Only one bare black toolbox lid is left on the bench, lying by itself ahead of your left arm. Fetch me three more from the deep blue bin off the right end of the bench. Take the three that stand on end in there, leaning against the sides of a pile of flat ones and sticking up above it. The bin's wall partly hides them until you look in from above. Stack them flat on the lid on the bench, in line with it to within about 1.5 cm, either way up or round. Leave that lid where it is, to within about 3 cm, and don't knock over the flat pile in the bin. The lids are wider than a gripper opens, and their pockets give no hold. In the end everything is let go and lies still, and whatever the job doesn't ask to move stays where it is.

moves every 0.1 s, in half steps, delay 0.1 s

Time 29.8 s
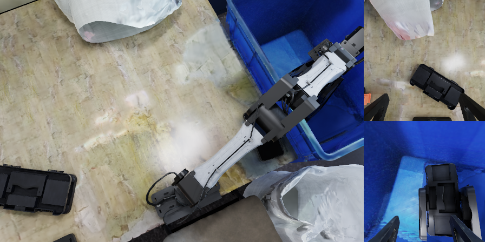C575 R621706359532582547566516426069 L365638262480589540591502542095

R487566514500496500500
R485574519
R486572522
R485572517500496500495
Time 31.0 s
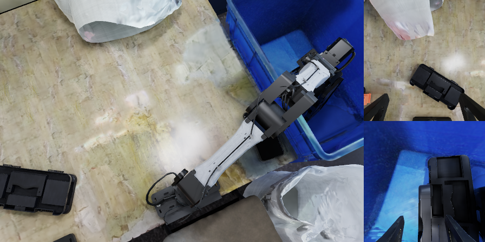C575 R618723362532581549567517428056 L365638262480589540591502542095

R489540504
R490534502
R490526502
R492524503
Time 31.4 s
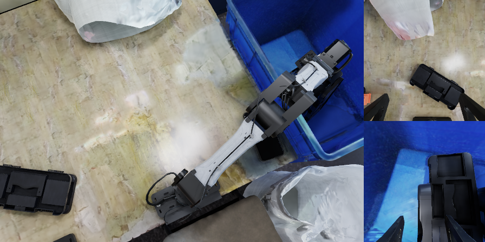C575 R618725362532581549567517428056 L365638262480589540591502542095

R491524500
R491524500
R491522500
R494516499
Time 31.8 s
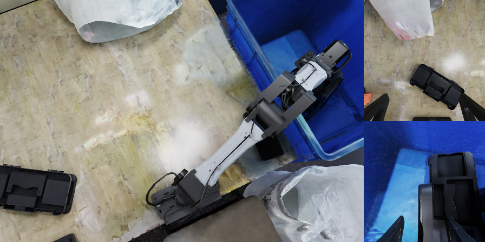C575 R617726363532581549567517428056 L365638262480589540591502542095

R496508498
hold
hold
R502496501
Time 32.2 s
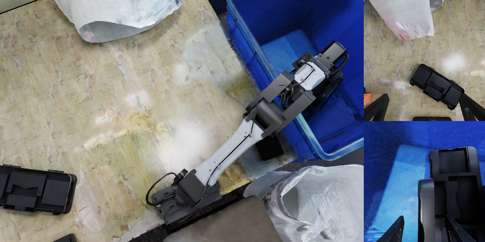C575 R616729362531582548567517428056 L365638262480589540591502542095

R502496501
R502496501
R502496501
R502496501
R502496501
R502496501
R502496501
R502496501501500498460
R502496501501500498460
R502496501501500498462
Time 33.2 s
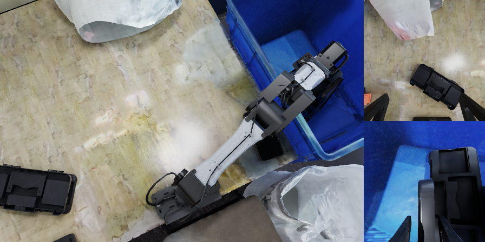C575 R616728362531582548567517428029 L365638262480589540591502542095

R503498499500500500479
R503498499500500500480
R502496501501500498480
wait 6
R501482498
R501466498
R502438496
R504410495
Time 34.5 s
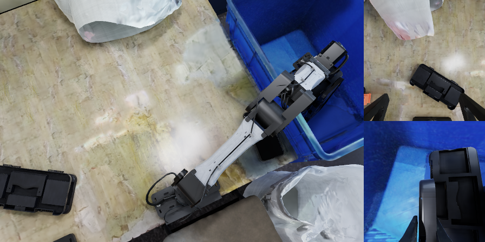C575 R616728362531582548567517428021 L365638262480589540591502542095

R500370496501498498490
R499334502504494495490
R489304506508486488490
R476290504508476482490
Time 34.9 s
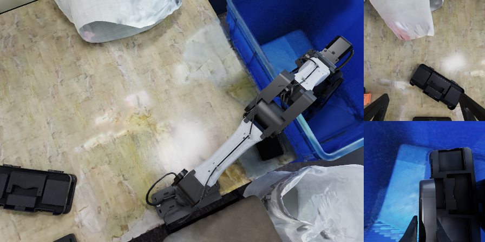C575 R615719361530584546567516427021 L365638262480589540591502542095

R454298494507466475490
R433318487506458472490
R414348481504454473490
R410364485503450470490
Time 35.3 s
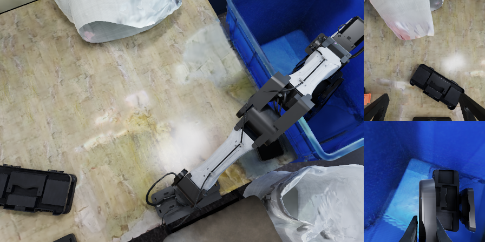C575 R611690359535578553577509437021 L365638262480589540591502542095

R408374489504448467490
R411376488509448462490
R411378488512448459490
R413376489515448458490
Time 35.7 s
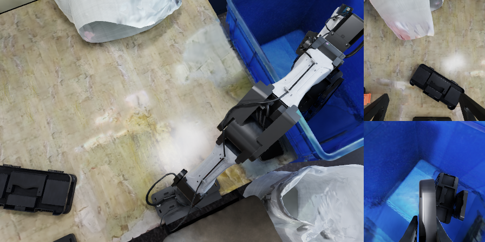C575 R597676355532574559589497455021 L365638262480589540591502542095

R412376490516448457490
R410380490518448456490
R406388485518450456490
R404394484518450456490
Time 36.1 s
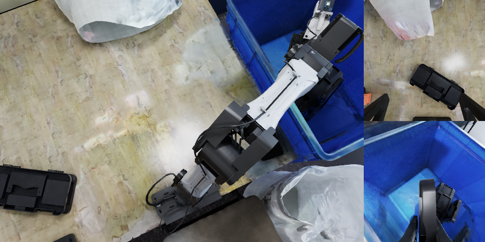C575 R585662351531565569595481475021 L365638262480589540591502542095

R402398484519450454490
R400402483521450455490
R395408480521450455490
R394410478520450456490
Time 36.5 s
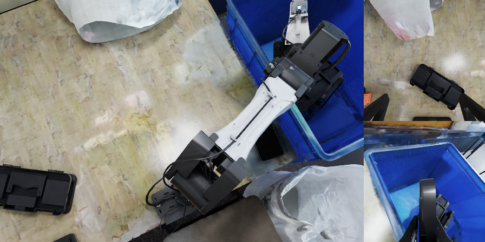C575 R571651346528555578593464493021 L365638262480589540591502542095

R388416475522450457490
R386422474522448457490
R380432469521448459490
R376436467522446462490
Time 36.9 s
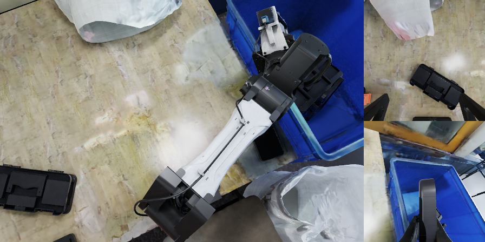C575 R555641341520545587584446509021 L365638262480589540591502542095

R367448463521446463490
R363456459520444465490
R354472455518442471490
R352484449516440474490
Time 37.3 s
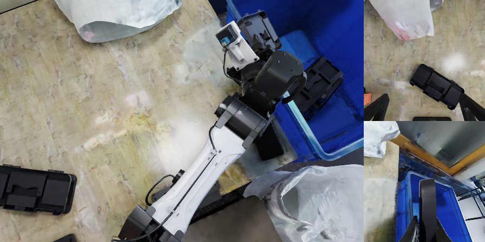C575 R536635334505535594569431521021 L365638262480589540591502542095

R348504443513438482490
R347516441509438484490
R348524437508436488490
R351528436506436492490
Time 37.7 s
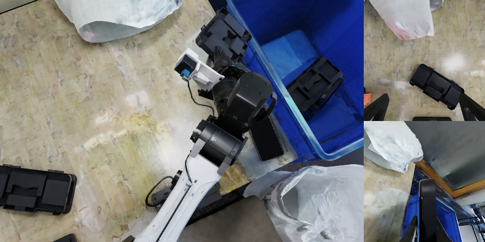C575 R515636326483529594554423533021 L365638262480589540591502542095

R360532436505436494490
R364536436504438495490
R372536435503438497490
R378540435502440496490
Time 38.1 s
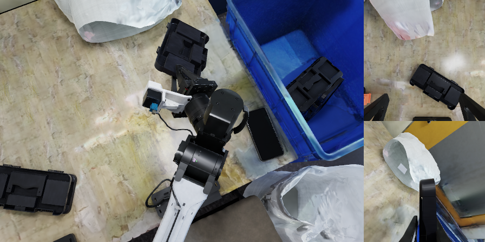C575 R493641317457527586538418544021 L365638262480589540591502542095

R387538435503440497490
R393534436505440498490
R398532440507442499490
R401528443509442500490
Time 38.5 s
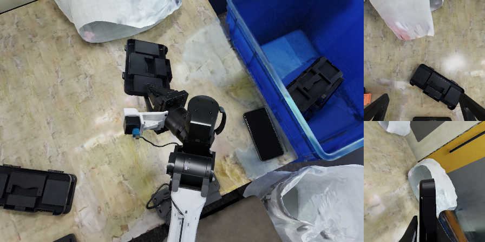C575 R476650308434528569521418553021 L365638262480589540591502542095

R403524447513442500490
R411518450516444499490
R411516455518444499490
R410518456520444500490
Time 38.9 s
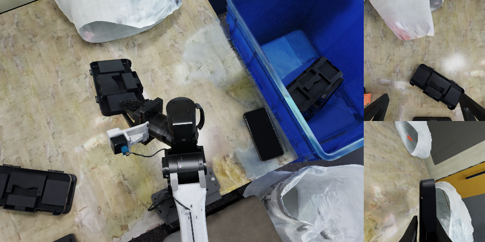C575 R461657300417529548504417556021 L365638262480589540591502542095

R406520459522444501490
R406518459525446503490
R405514463531448505490
R404512465536450508490
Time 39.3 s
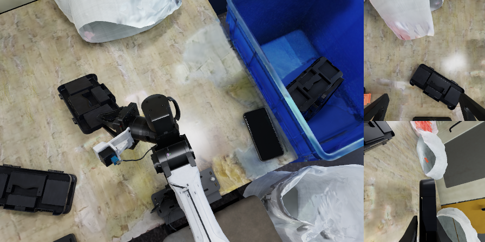C575 R446665293407529522486415551021 L365638262480589540591502542095

R402508468540452509490
R400506469545454512490
R405500467545458516490
R409494467545462521490
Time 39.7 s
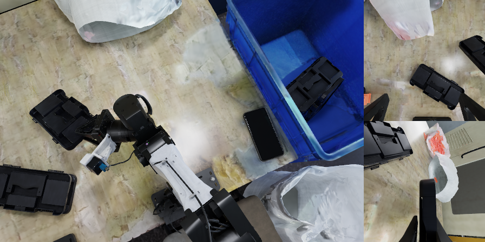C575 R431674286405530499472412537021 L365638262480589540591502542095

R423480467542466524490
R433474469536470523490
R449464472530474520490
R457460474524478520490
